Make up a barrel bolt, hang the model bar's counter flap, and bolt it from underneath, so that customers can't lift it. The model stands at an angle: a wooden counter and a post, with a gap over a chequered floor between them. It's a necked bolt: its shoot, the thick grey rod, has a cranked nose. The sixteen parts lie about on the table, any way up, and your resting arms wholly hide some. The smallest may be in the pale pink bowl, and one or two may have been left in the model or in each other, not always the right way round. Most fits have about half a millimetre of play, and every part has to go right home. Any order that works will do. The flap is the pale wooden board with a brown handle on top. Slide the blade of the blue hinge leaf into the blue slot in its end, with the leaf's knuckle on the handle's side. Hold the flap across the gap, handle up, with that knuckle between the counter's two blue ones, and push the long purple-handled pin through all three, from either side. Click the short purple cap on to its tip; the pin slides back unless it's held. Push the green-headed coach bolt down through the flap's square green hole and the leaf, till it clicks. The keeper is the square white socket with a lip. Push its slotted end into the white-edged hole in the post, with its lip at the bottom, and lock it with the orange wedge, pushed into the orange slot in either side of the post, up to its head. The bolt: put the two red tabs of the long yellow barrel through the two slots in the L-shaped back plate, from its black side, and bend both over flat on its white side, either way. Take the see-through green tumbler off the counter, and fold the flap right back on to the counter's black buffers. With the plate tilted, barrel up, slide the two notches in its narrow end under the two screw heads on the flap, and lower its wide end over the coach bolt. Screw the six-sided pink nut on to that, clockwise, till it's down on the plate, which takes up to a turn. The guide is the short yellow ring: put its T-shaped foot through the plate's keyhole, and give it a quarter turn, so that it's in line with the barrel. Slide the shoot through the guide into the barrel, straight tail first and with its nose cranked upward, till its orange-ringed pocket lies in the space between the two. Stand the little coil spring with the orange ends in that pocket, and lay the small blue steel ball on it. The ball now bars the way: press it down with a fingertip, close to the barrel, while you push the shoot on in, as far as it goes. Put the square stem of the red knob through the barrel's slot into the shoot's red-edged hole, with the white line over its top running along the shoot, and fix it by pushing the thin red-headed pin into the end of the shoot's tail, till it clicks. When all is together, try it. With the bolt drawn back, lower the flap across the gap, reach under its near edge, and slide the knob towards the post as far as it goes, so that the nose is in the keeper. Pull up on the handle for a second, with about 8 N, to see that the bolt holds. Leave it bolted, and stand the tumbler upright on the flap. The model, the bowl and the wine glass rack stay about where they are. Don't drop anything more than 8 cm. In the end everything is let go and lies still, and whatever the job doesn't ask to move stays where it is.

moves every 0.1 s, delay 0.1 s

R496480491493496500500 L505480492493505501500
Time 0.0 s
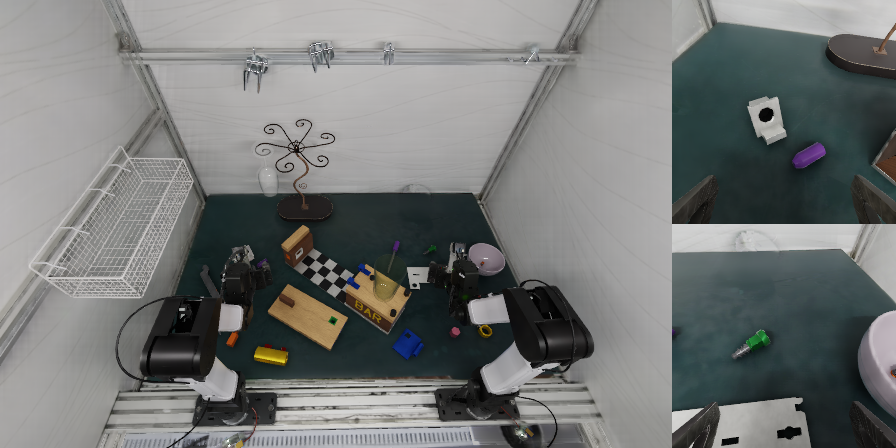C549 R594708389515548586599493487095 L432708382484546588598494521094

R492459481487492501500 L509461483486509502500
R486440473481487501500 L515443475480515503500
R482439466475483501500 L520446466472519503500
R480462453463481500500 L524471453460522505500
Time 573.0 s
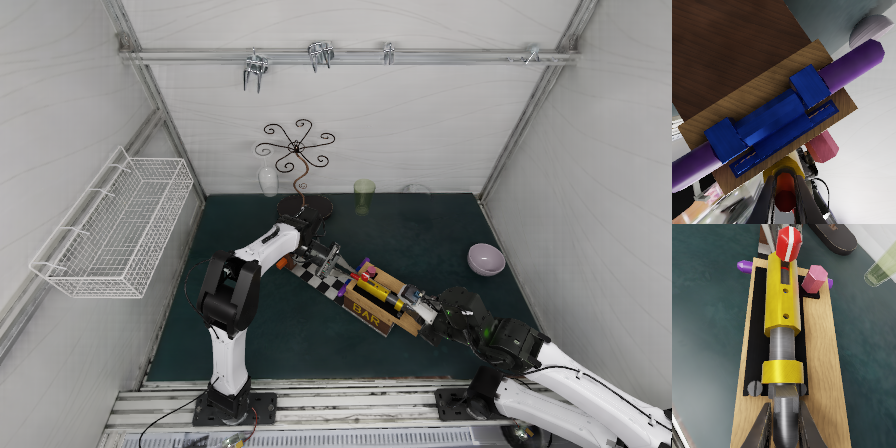C549 R549678336453567558557472577018 L515681358586543471550447568013

L498502503
L500502502
L501502501
L501501501
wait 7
L502501499
L505500497501501500490
L507499495
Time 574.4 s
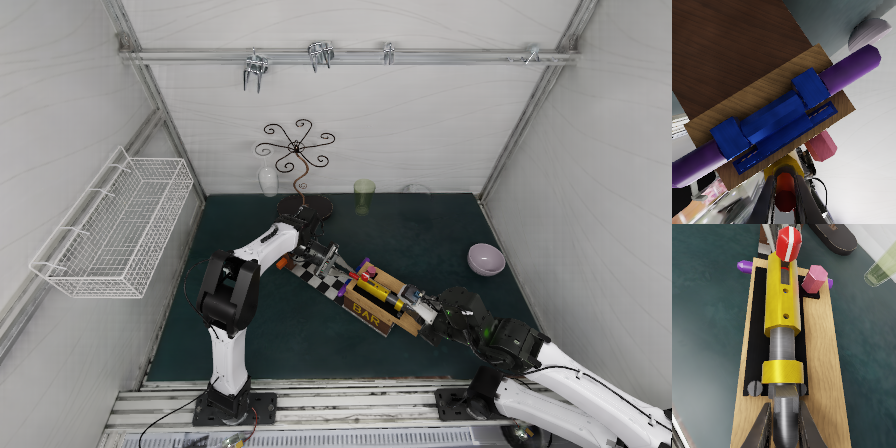C549 R549678336453567558557472577018 L515681359586543471549448570013

L507499494501502499490
R499500500 L509498492
R498500501 L510498490501503498490
R497500502 L511497489501503497490
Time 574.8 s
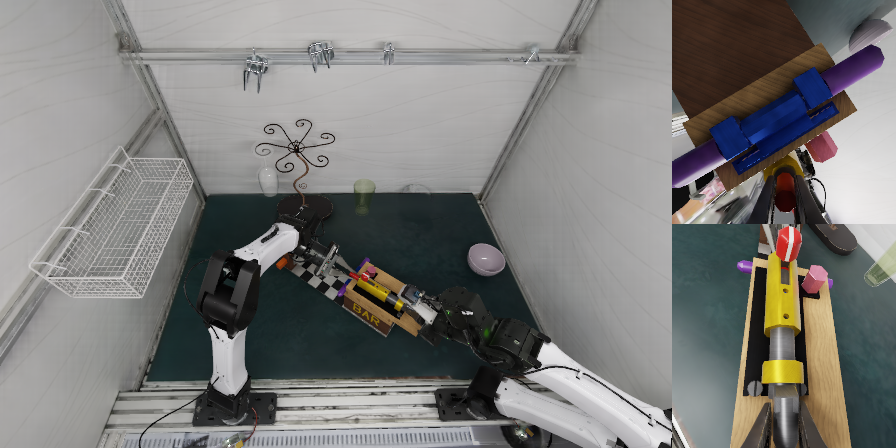C549 R549678336453567558557472577018 L515681358586543471549449570013

R497500502 L511497489501503497490
R496500503 L510497489501503497490
R495500504 L510497489501503497490
R495500504 L510496489502504497490
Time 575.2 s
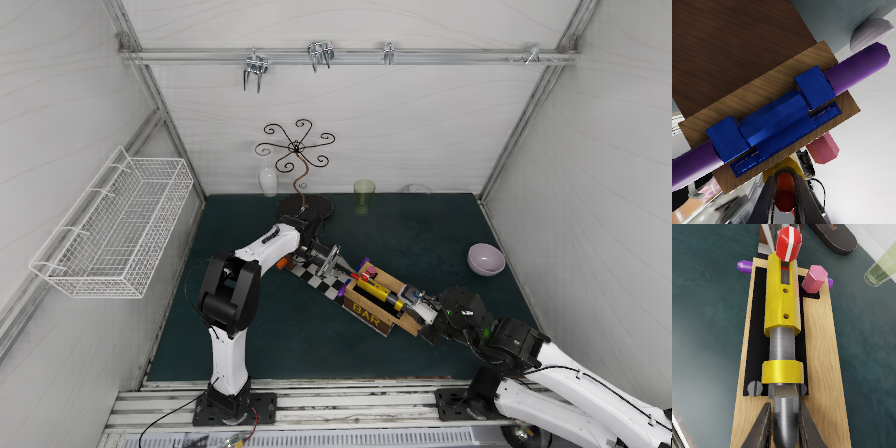C549 R549678336453567558557472577018 L516681358586542471549449571013

R495500504 L510497489502504497490
R495500504 L510497489502504497490
R495500504 L510496489502504497490
R495500504 L509497490502504497490
R495500504 L509497490501504498490
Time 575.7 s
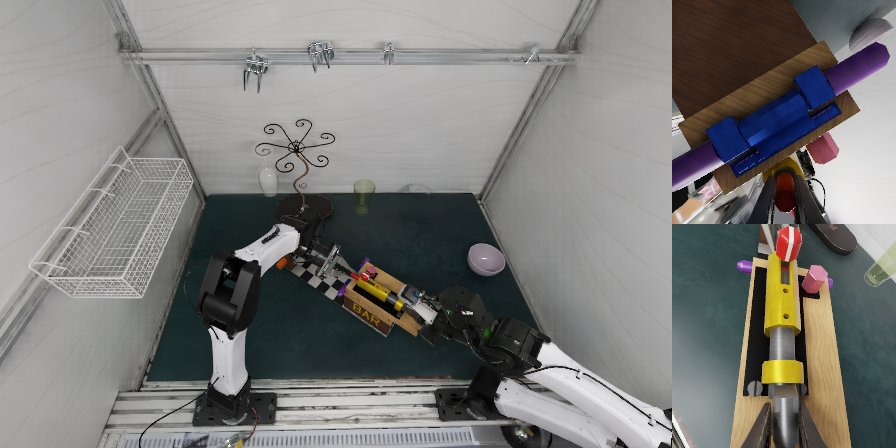C549 R549678336453567558557472577018 L516681358586542471549449571013

R495500504 L509496490501503498490
R495500504 L509497490501503498490
R495500504 L509497490501503498490
R495500504 L509497490501504498490
R495500504 L509497490501504498490
R495500504 L509497490501504498490
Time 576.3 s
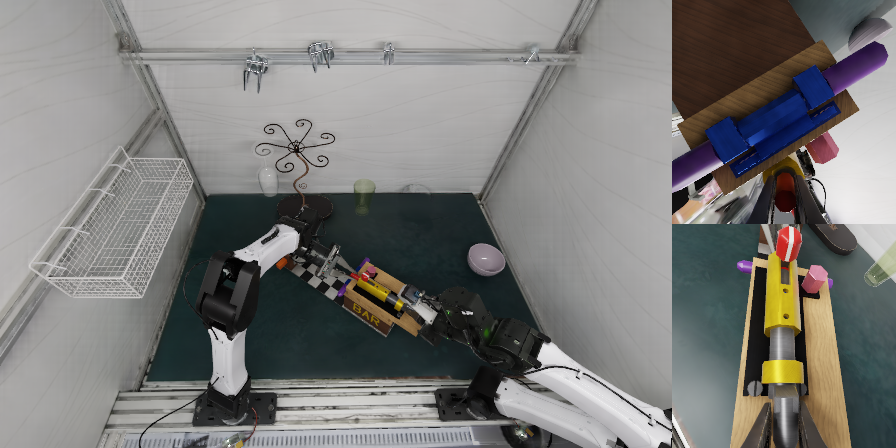C549 R549678336453567558557472577018 L516681358586542471549448570013

R495500504 L509497490500503498490
R495500504 L509497490500503498490
R495500504 L509497490500504498490
R495500504 L509497490500504498490
R495500504 L509497490500504498490
R497500503 L507497493501503499490
R498500502 L504498495
R499500501 L502499497501502500490
R500500500 L501500499
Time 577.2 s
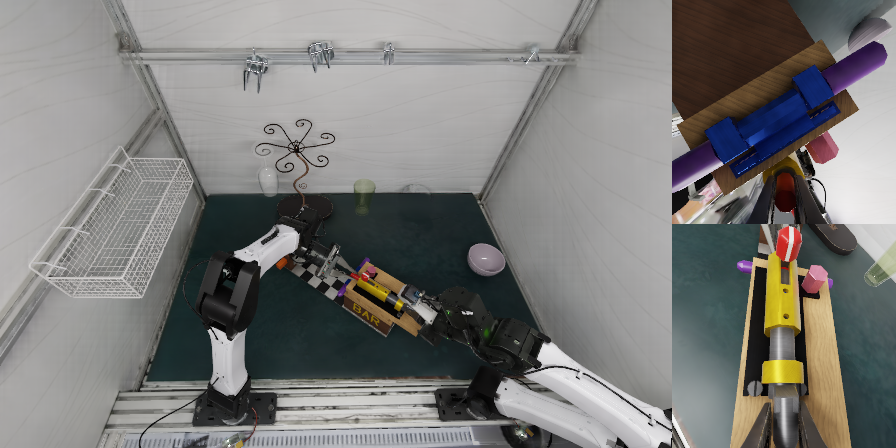C549 R549678336453567558557472577018 L516681358586542471549448570013

hold
hold
hold
hold
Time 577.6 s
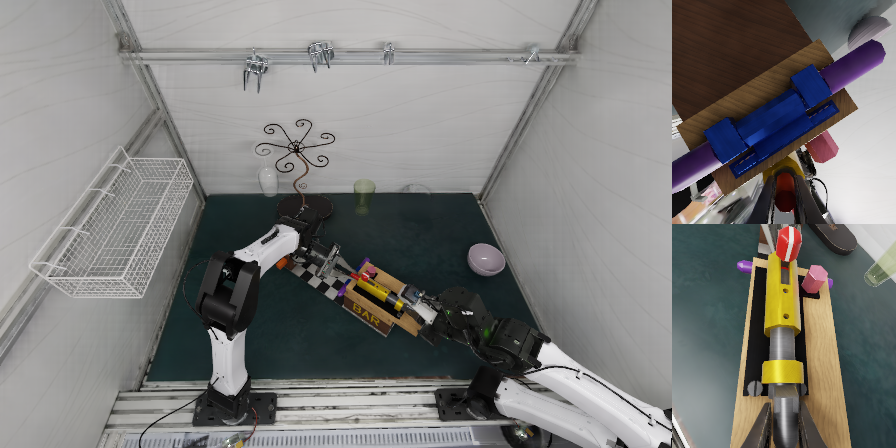C549 R549678336453567558557472577018 L516681358586542471549447569013

L501499499500501500514
L501500499500500500512
L501500499500500500510
L496503504
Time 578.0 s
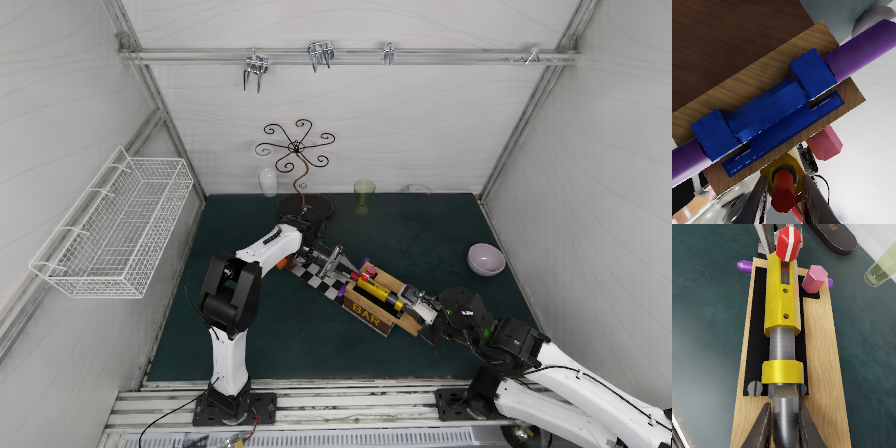C549 R549678336453567558557472577018 L518680356586541468550447568024

L493504507501497502500
L494505506501497502500
L488503510501497502500
L483502513501498502500
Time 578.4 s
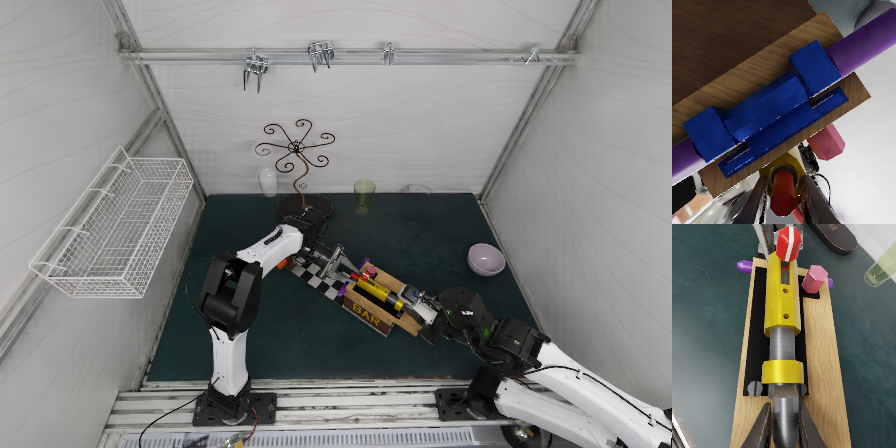C549 R549678336453567558557472577018 L517680356586540469550447568024

L482497510505501505506
L485492506509505507506
L490489496517512512500
L493487489523517516500
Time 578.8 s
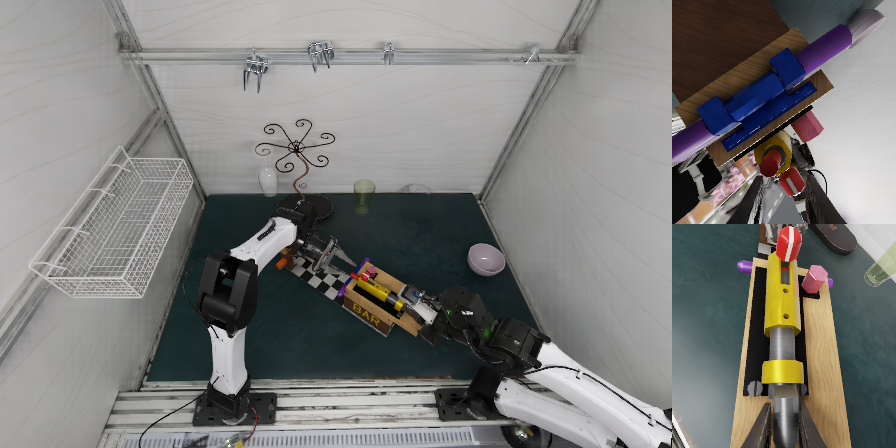C549 R549678336453567558557472577018 L513675360585544471551443564029

L494490484528520520500
L495493479530522523500
L494497479531523524500
L491495482534523524500
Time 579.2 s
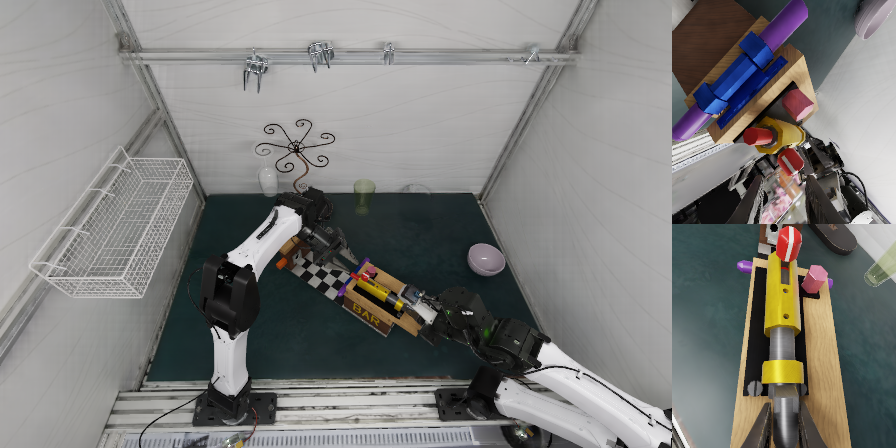C549 R549678336453567558557472577018 L514670357572564472569438537029

L489495485536523523500
L488496486537523523500
L488499489538523522500
L489502493539523522500
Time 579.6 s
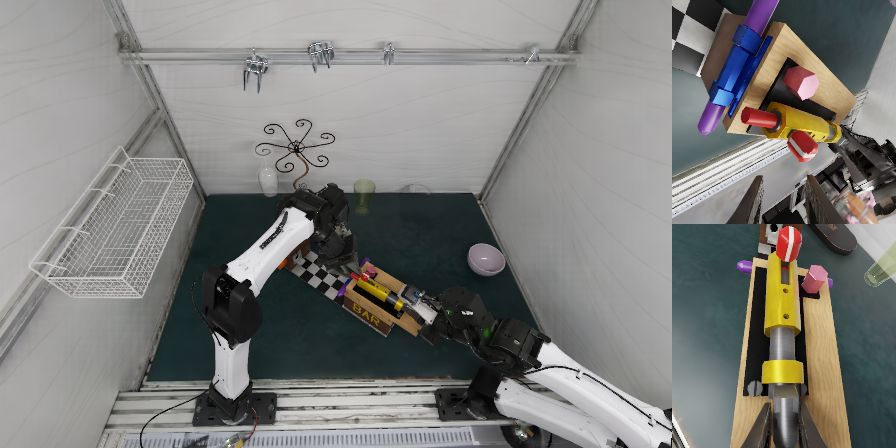C549 R549678336453567558557472577018 L514669351551584481585448499029

L489507496540523522500
L490511499540522522500
L492518503541522521500
L495520507542522519500
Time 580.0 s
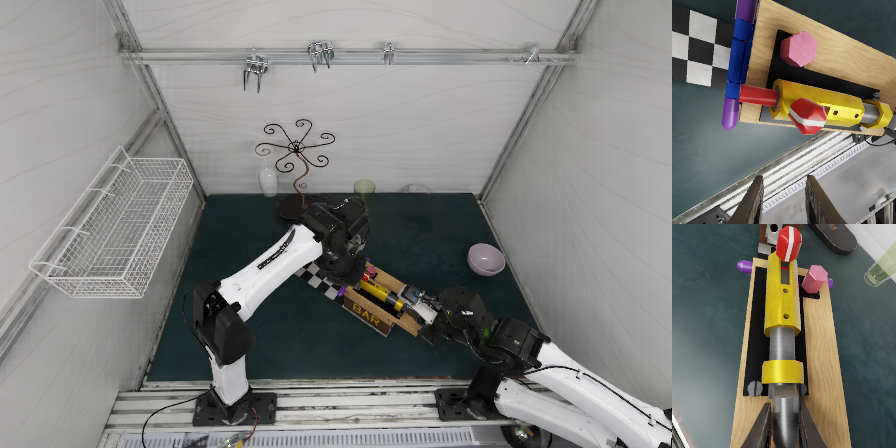C549 R549678336453567558557472577018 L512672344530596499589472463029

L496512513533515513500
L499501519524508506500
L501492522517502501500
L499493518512500500500
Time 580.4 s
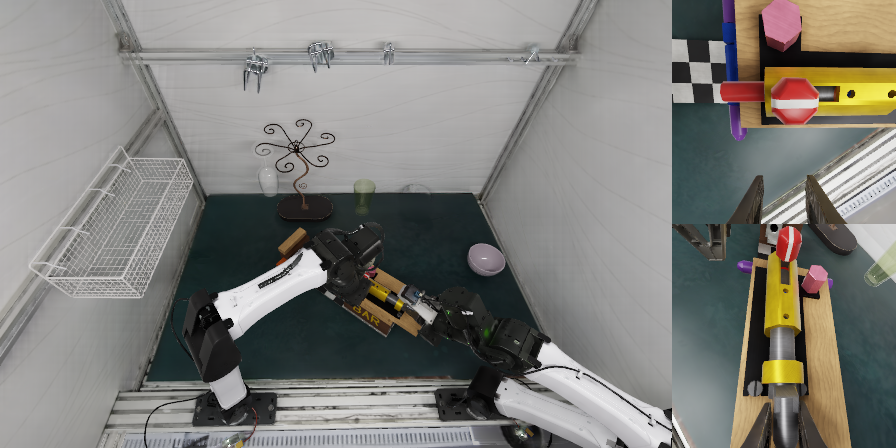C549 R549678336453567558557472577018 L511678342519597517582494443029

L498494513509500500500
L498495510508500500500
L498495508506499500500
L499497506504499500500
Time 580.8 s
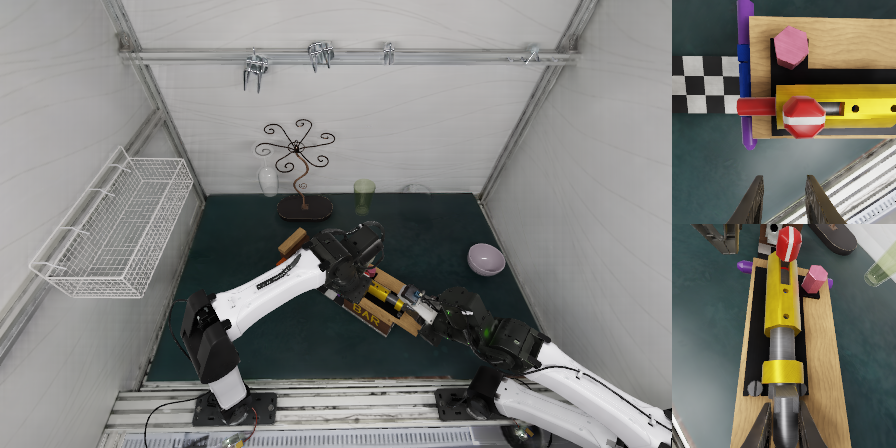C549 R549678336453567558557472577018 L511677345518595524582498443029

L500499503
hold
hold
hold
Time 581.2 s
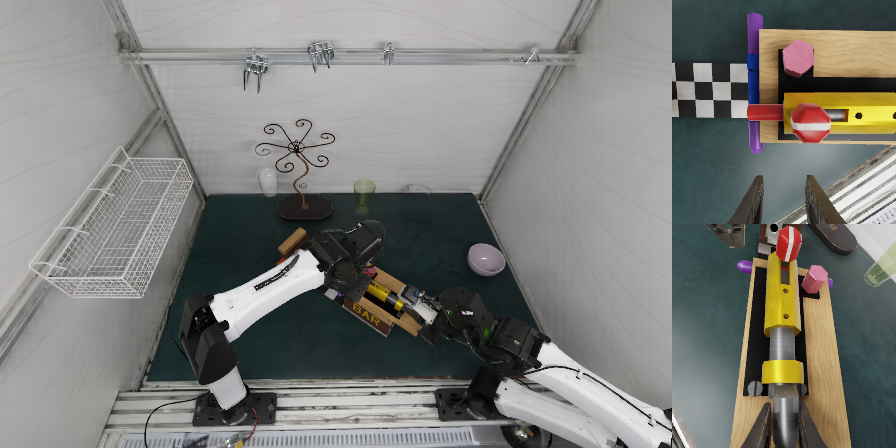C549 R549678336453567558557472577018 L511676347518595527582500443029

hold
L500490503495488496500
L500480507492477491500
L501476509488467487500
L501482508484463486500
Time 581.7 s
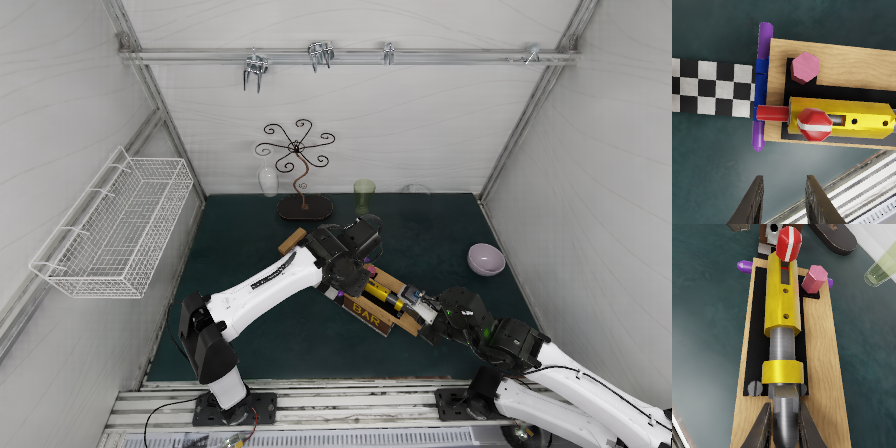C549 R549678336453567558557472577018 L511671348521594528588494453029

L501495505479461487500
L502502504477460488500
L503505504477460487500
L503506504477460487500
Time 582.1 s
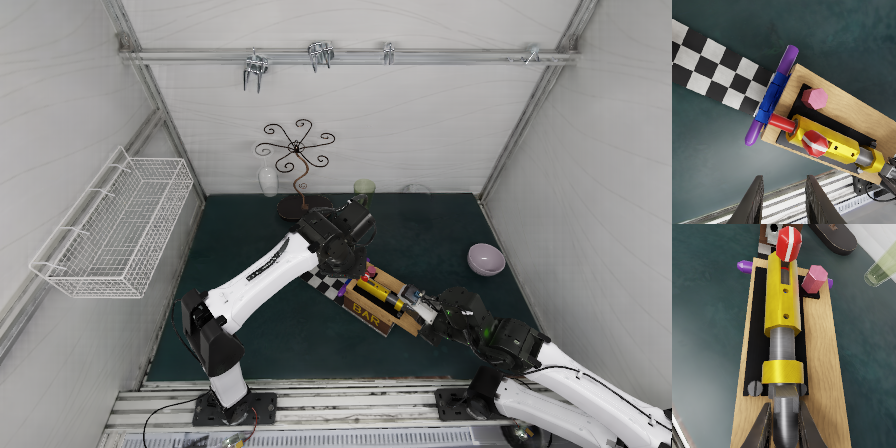C549 R549678336453567558557472577018 L511666352526593525597476490029

L503509504477460487500
L504512506477459487500
L505517507477459487500
L506521509477459486500
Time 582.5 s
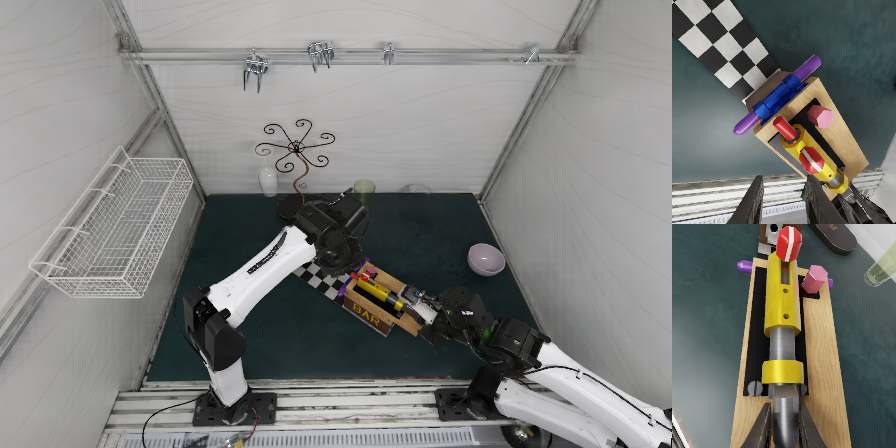C549 R549678336453567558557472577018 L511666354530594519588466532029

L506531510476459487500
L507536511476459486500
L508527508483471490500
L509516505489482493500
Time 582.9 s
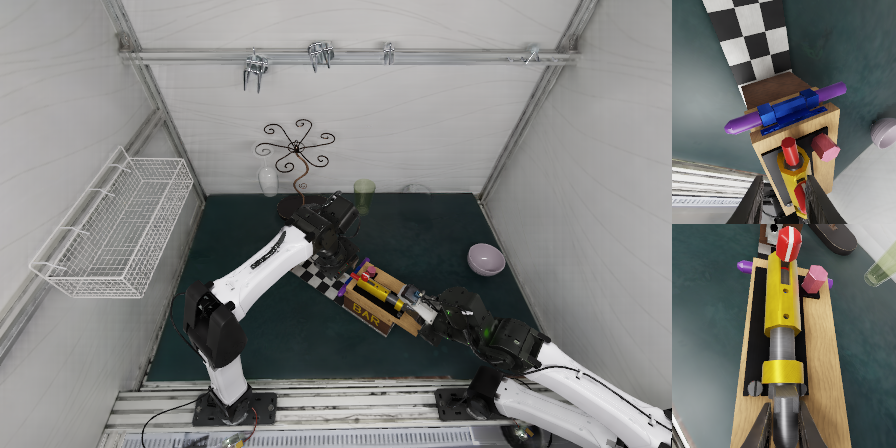C549 R549678336453567558557472577018 L510674356534593514564466569029

L510505503494491495500
L507505501495495497500
L505506500495497498500
L504507499495498499500
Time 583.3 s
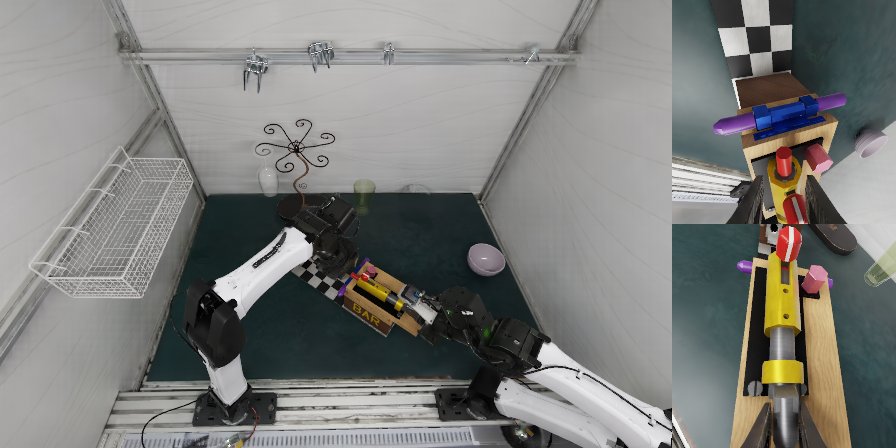C549 R549678336453567558557472577018 L512675358537592514555466576029

L503507499496499500500
L502506500
L500502500
hold
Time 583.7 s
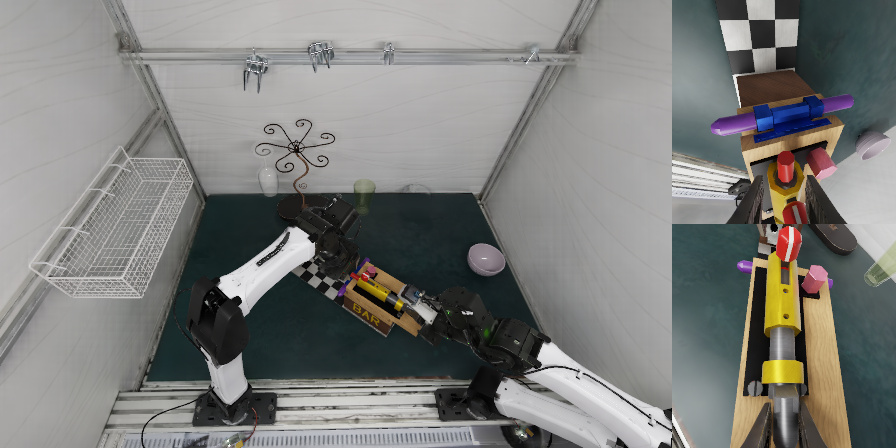C549 R549678336453567558557472577018 L513677357537592511554469578029

L499498500
L499498500
L499498500
L500498501
L500498501
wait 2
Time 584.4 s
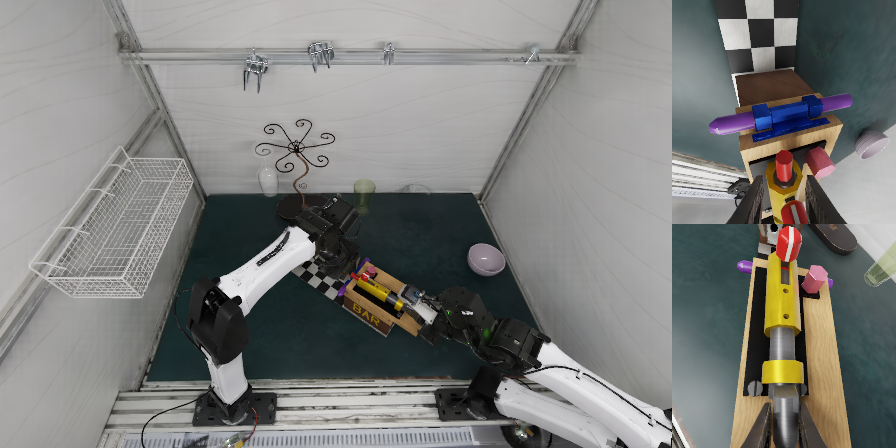C549 R549678336453567558557472577018 L513677358538592511554468578029

hold
L502504500
L503507500
L504510500
L505512500
L505515499
L505516499
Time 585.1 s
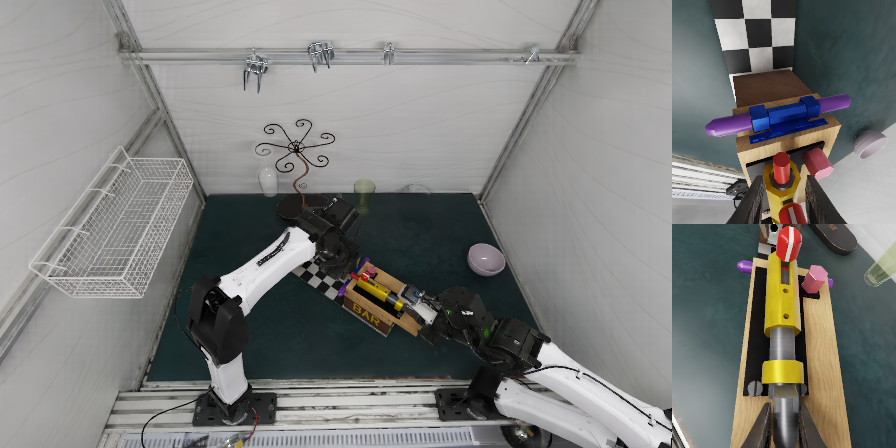C549 R549678336453567558557472577018 L514677358538592512553467578029

L505517499
L504514499
L504511498
L503509497
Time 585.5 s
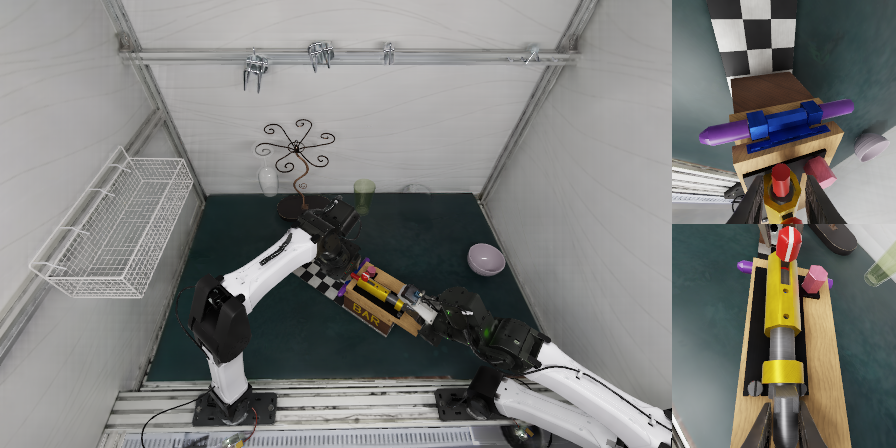C549 R549678336453567558557472577018 L514679359538592512553468578029

L502509497
L502509496
L502509496
L502507497498501501495
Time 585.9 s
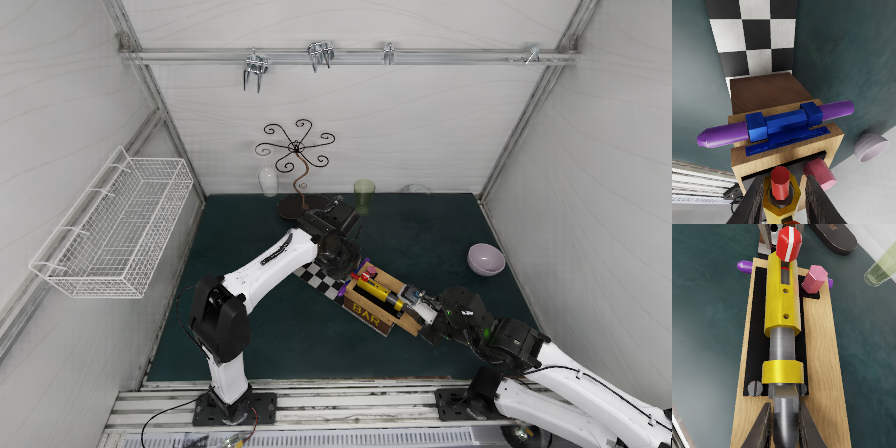C549 R549678336453567558557472577018 L514680359538592512553468579029

L502504498499501500495
L501502499499501500490
L500500499500500500490
L500500500500500500490
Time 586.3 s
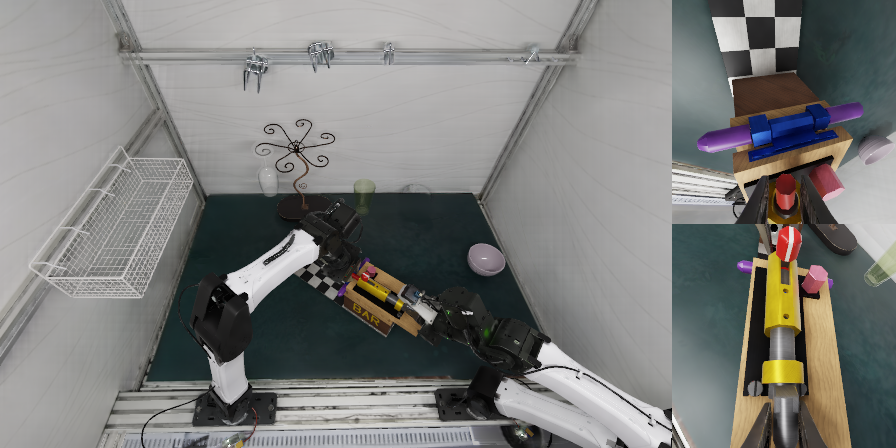C549 R549678336453567558557472577018 L515682358538592511553469579019

L500500500500500500492
L500500500500500500493
L500500499500500500494
L500500500500500500495
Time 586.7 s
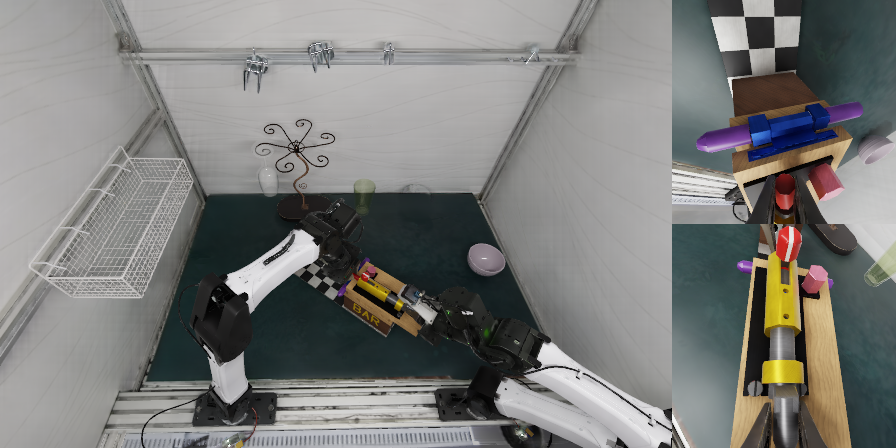C549 R549678336453567558557472577018 L515682358538592511553469579013

L500500500500500500495
L500500500500500500505
hold
hold
hold
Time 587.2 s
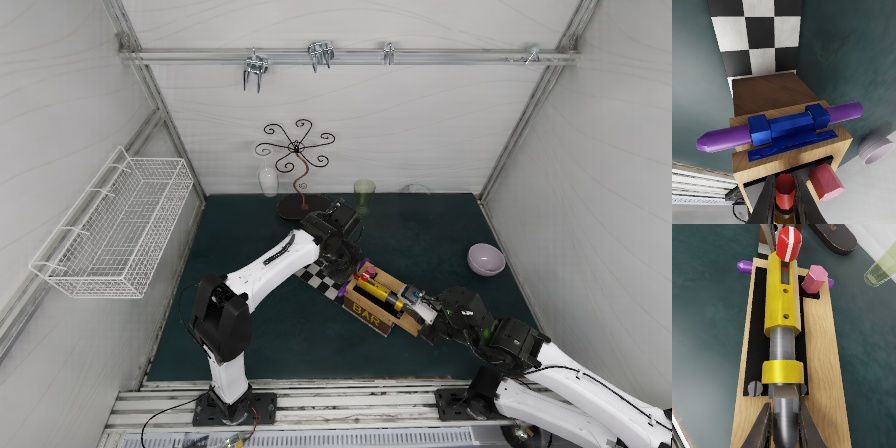C549 R549678336453567558557472577018 L515682358538592511553469579013

L499500501
L497500502
L497500502
L496500503500499501500
L497500503
L496500503
L497500503
L498500502
L498500502
L498500502
L498500502
L498500502
L499500503
L499500502
L499499502
L499499502
L499500502
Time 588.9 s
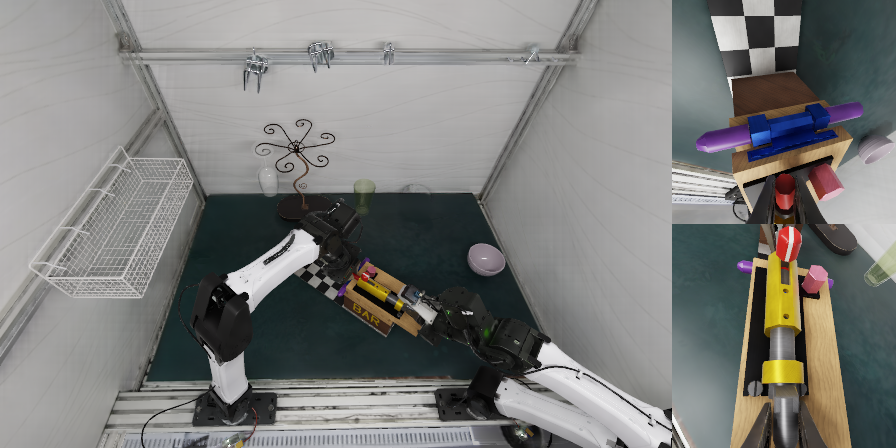C549 R549678336453567558557472577018 L515682358538592510554469579013

L499500502
L499499502
L499500502
L499499502
L498500502
L497500503501499501500
L496500503
L496501502
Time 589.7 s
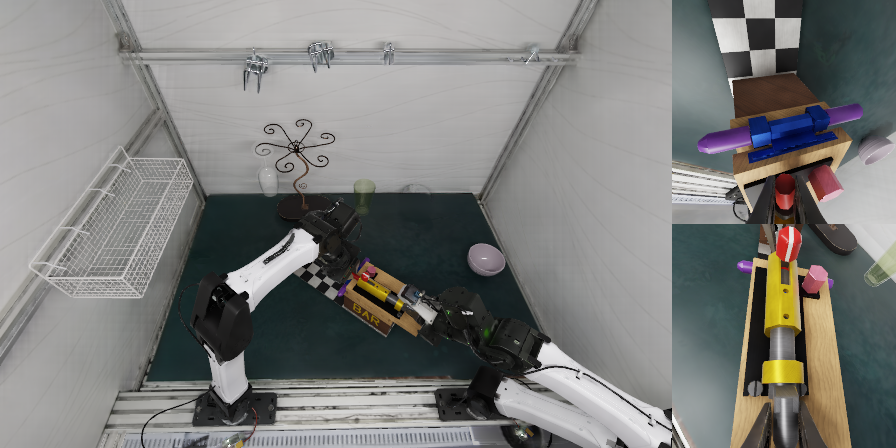C549 R549678336453567558557472577018 L514682359538592510553469579013

L497501501
L498501501
L498501500
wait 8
L501500499
L503500497
L504500496500500500500
L506500495
R500500501 L508500493500501499500
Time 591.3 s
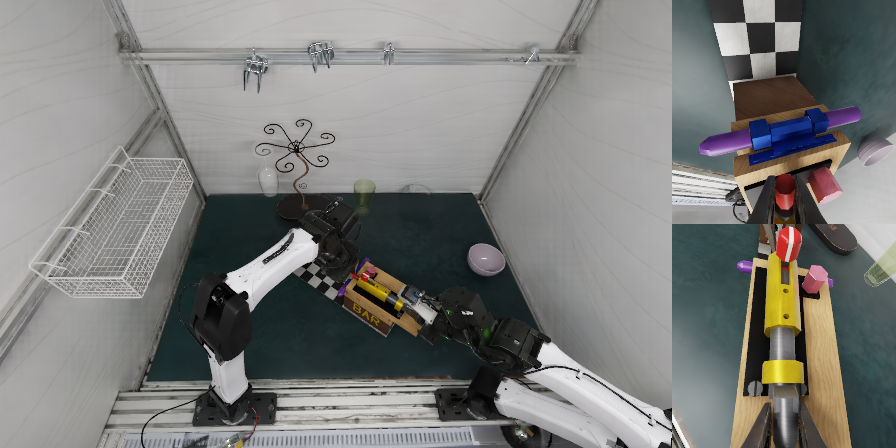C549 R549678336453567558557472577018 L514682359537592511553469579013

R499500501 L509499492499501498500
R498500501 L510499491499502498500
R497500502 L512499489498502497500
R498500502 L512499490498502497500
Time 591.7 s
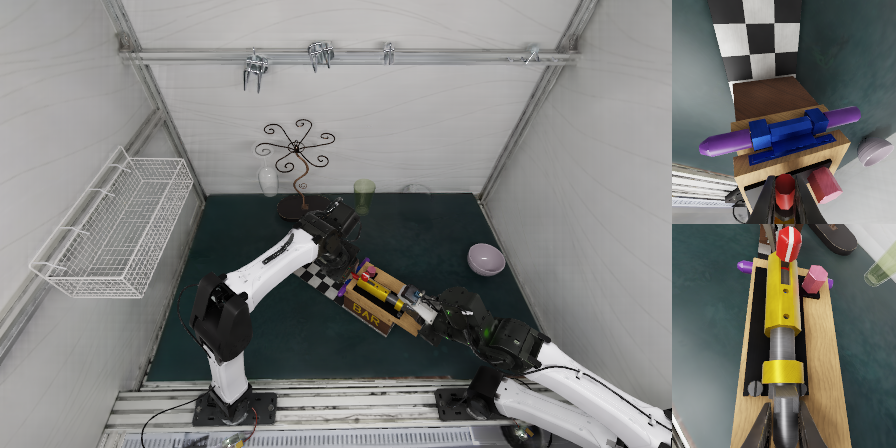C549 R549678336453567558557472577018 L514682359537592512553469579013

R498500502 L512499490498502497500
R498500502 L512499490497502497500
R498500502 L512499490497502497500
R498500502 L512499490497503497500
R498500502 L512499490497503497500
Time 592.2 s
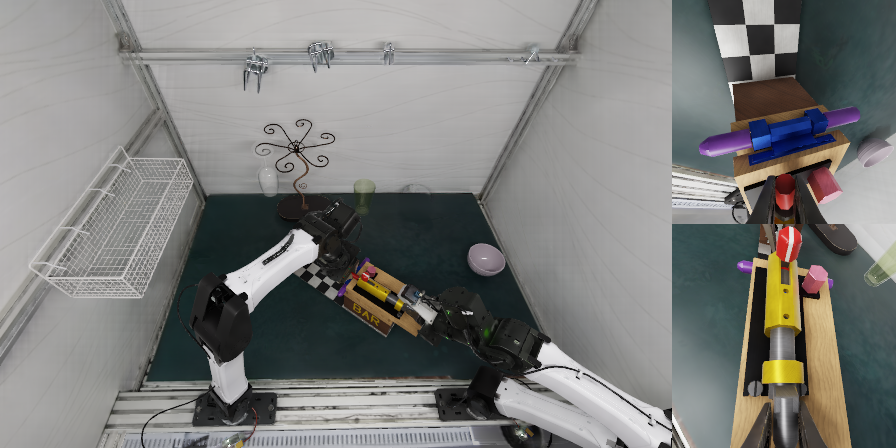C549 R549678336453567558557472577018 L514682359536592512553469579013

R498500502 L511499491497502497500
R498500502 L507499493497502497500
R498500502 L506499494497502497500
R498500502 L506499494498502497500
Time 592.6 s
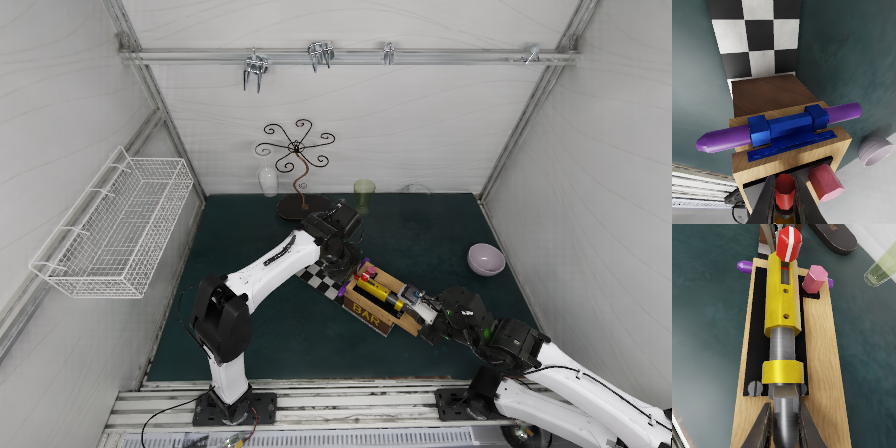C549 R549678336453567558557472577018 L515682359536592512553469578013

R498500502 L506499494498502497500
R498500502 L506499494498502497500
R498500502 L506499495498502498500
R498500502 L506499495498502498500
R498500502 L505499495498502498500
R498500502 L505499495498502498500
R498500502 L505499495498502498500
R498500502 L505499495498501498500
R498500502 L505499495498501498500
R498500502 L505499496498501498500
R498500502 L505499496498501498500
R498500502 L505499496498502498500
R498500502 L505499495498502498500
R499500501 L503500497
R501500500 L500500499498501498500
R501500501
R500500501
R500500500500500500514
R500500500500500500513
R502503498499500499508
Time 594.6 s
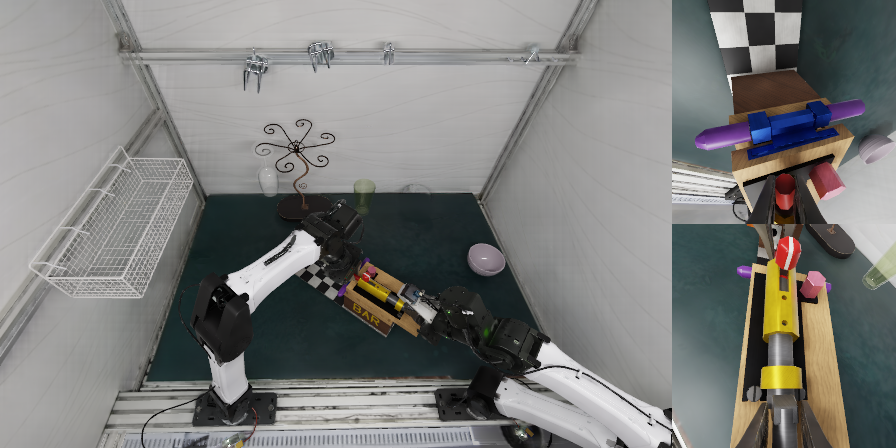C549 R547676337452564560557472577026 L516682358539592509554469579013

R506508494496500496500 L494498504
R508511492495500495500 L491498507503498503500
R509511493495500495500 L491498507503497503500
R512504488496500495500 L491498507503498503515
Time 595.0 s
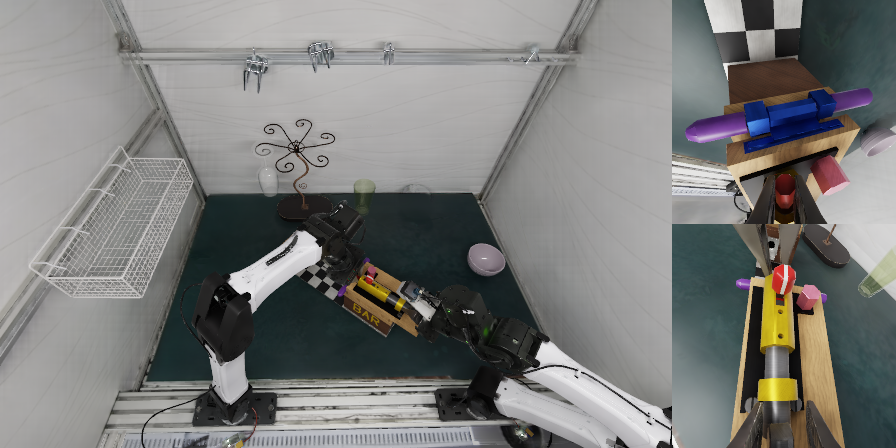C549 R547676338451563560558472577030 L518682356541591507554469578013

R514496484497499496500 L492498507503498503515
R515488482498500497500 L489492506503498503510
R515480481 L487485506504497503500
R511485487 L487481506504497502500
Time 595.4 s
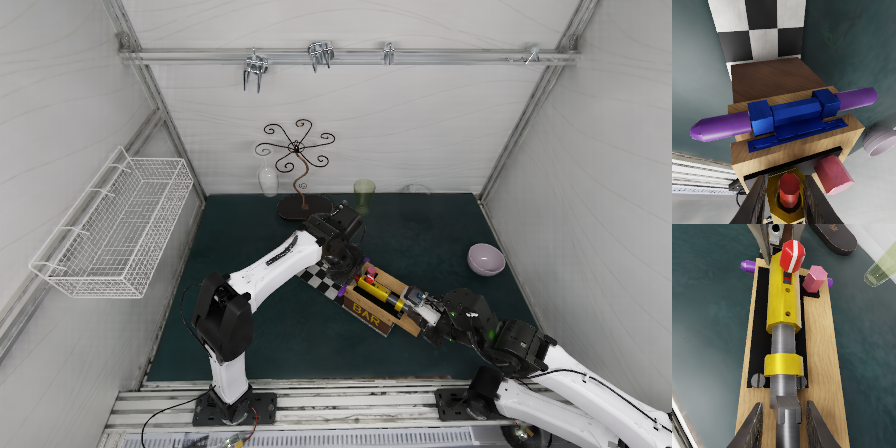C549 R550675334452566558556472578030 L517682356541591506555471578026

R510493493 L488479507504497502500
R507501497497502498500 L489481506504498502500
R505499498 L490483506504498502500
R503497499 L489486505504498502500
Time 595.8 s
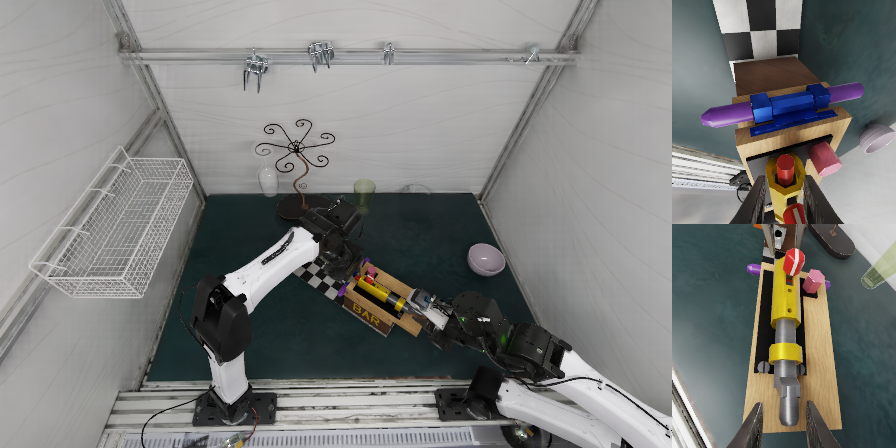C549 R552673331452566558555471578030 L516678356541591506555470578026

R502496499 L489486505504497502500
R501496500 L490485506504497502500
R501498500 L491486507504497501500
L492489507504497501500
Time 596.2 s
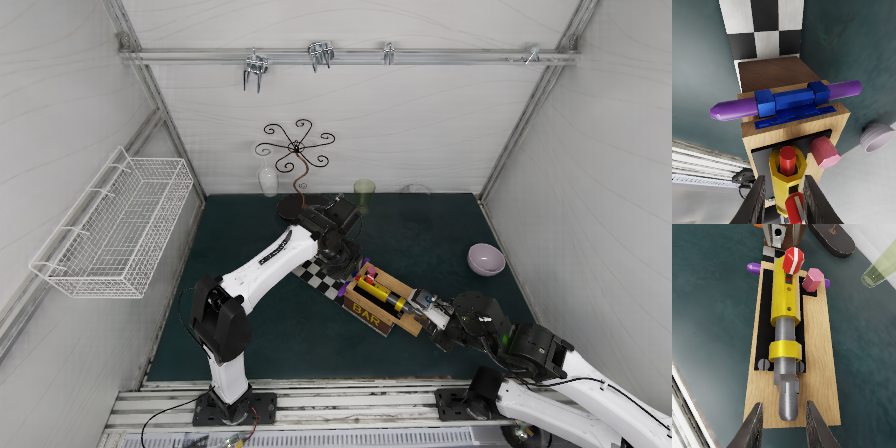C549 R552672331452567558555472578030 L515675355540591506555471578026

L492493507504498502500
L493493506504498502500
L494493507504498501500
L494493507504498501500
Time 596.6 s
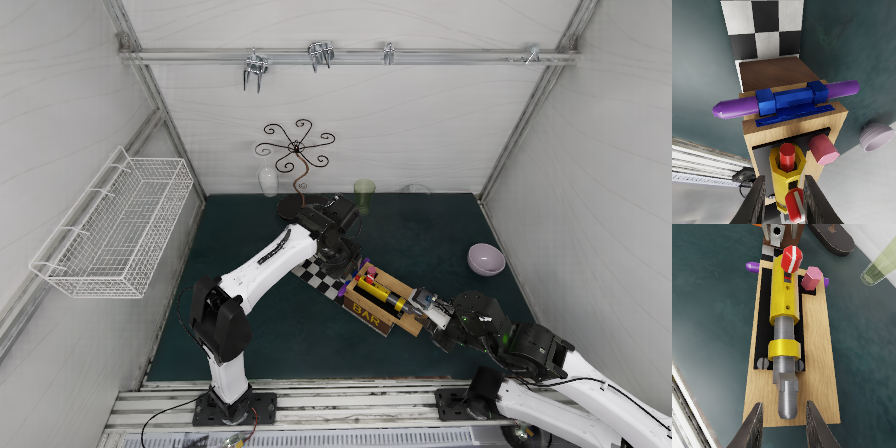C549 R553672331453567558556472578030 L514675355540592506555471578026

L495494506504498501500
L497495505503498501500
L498497503
hold
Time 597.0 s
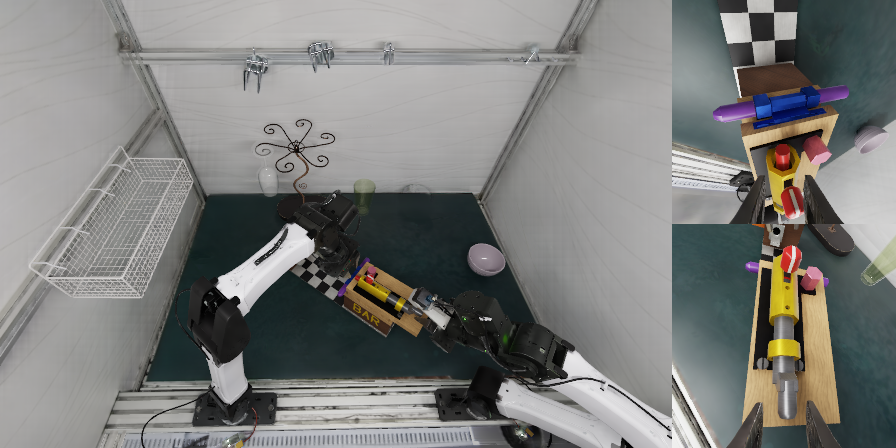C549 R553672331453567558556472578030 L513673357539592510554469578026

hold
hold
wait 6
R501504502
R503509503
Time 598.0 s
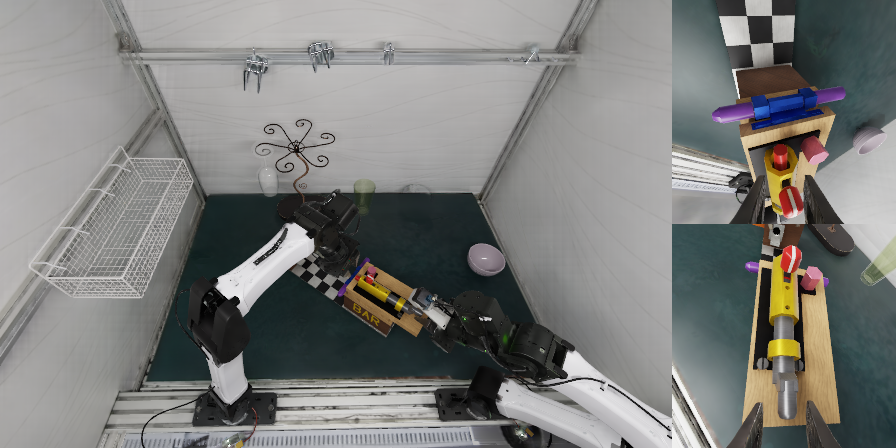C549 R553672331453567558556472578030 L513673357538592511554468578026

R502512505
R499517505
R495518505500497499500
R492516505501497499500
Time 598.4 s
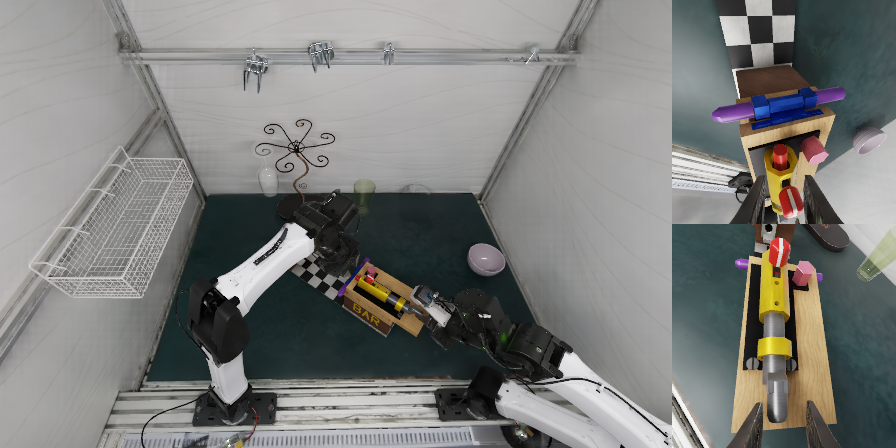C549 R554674333454567559559473576030 L513673357538592511554469578026

R493512503501497499500
R495509502501497499500
R497507500
R498508499
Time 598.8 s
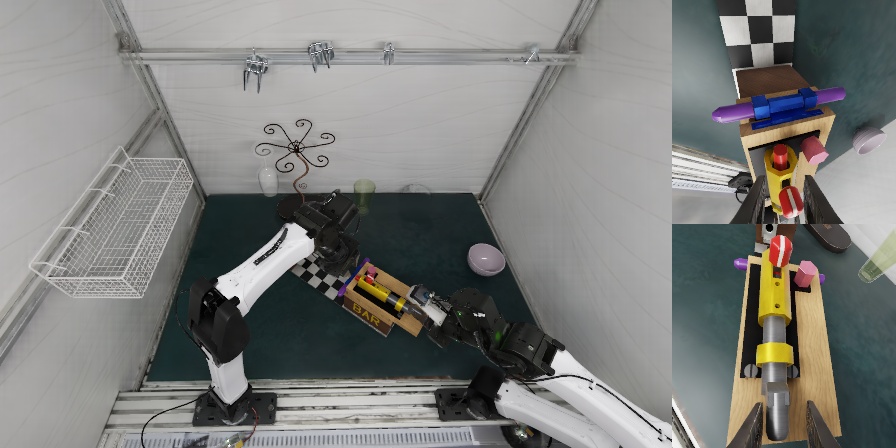C549 R553676334453566559558473576030 L513673357538592511554469578026

R498509498
R499509498499498498500
R499507498
R499504499500499499495
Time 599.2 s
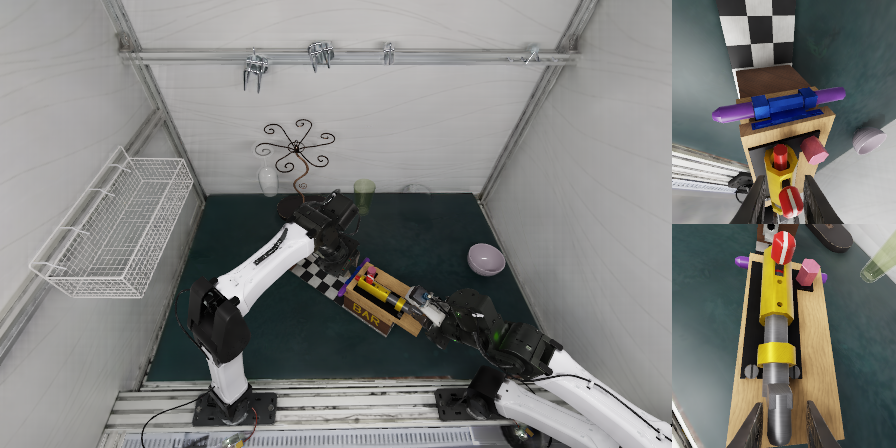C549 R552677334453566559558472577030 L513673357538592511554469578026

R499503499500499499495
R500502500500499500490
R500500500500500500490
R500500500500500500490
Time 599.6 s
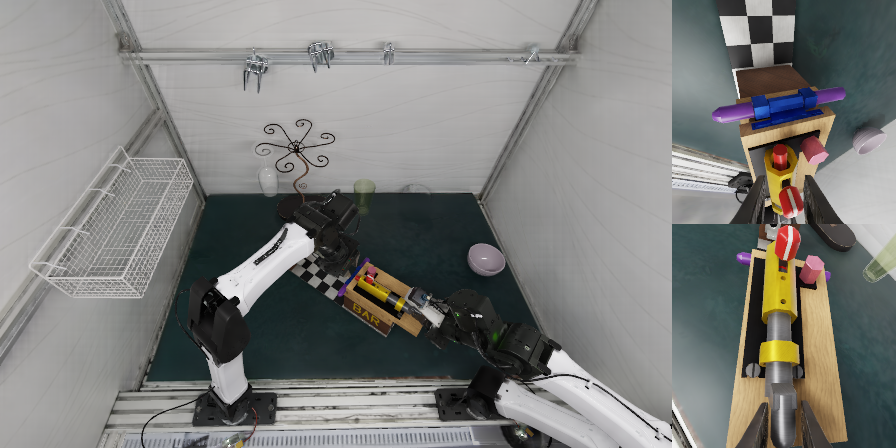C549 R552678334453567558556472578021 L513673357538592511554469578026

R500499500500500500490
R501499501500501500495
R501499501500501500495
R498499502500500500495
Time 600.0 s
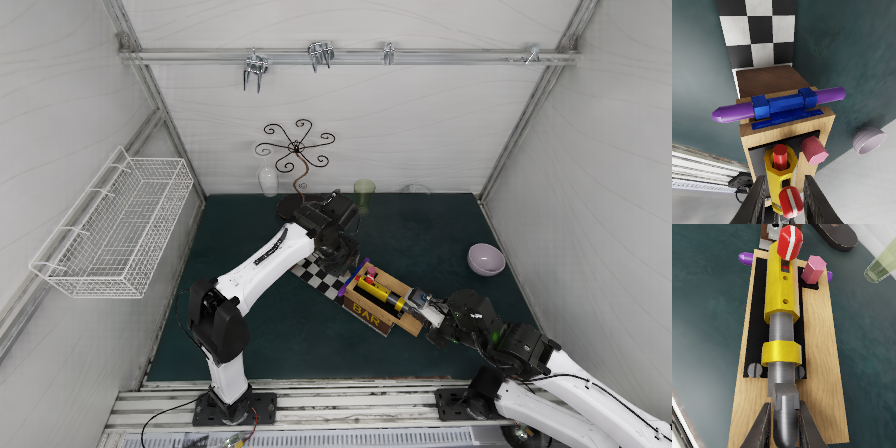C549 R552678334453567558556472578019 L513673357538592511554469578026

R495499503500500500505
R493499505
R492499506
R492499506
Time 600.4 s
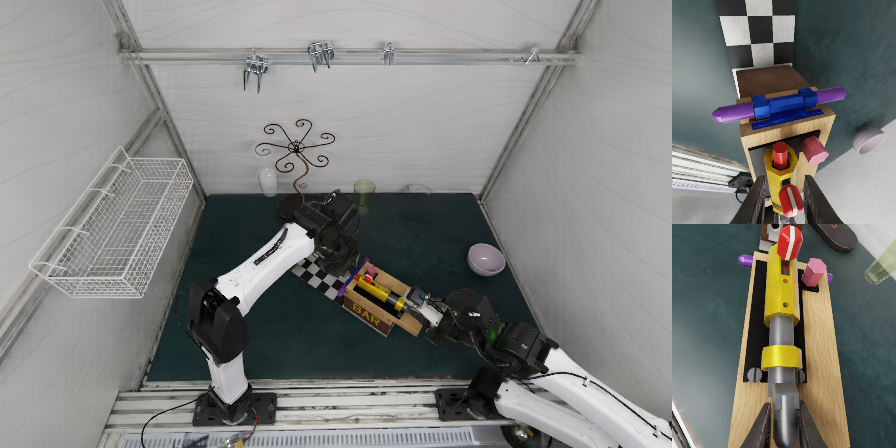C549 R551678335453567558556472578019 L513673357538592511554469578026

R493499505
R495499504
R497498502
R498499501
